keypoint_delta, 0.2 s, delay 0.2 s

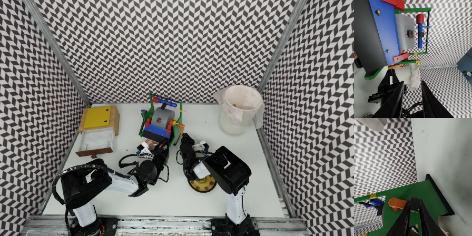R 38 796 518, -5 23 97, -12 97 -23, 17. L -57 705 427, 33 -5 94, 3 -100 -6, 34. Camera 887, -1 78 63, 100 1 0

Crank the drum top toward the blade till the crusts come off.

R508502515499516496504483503 L500500500500504500500495500
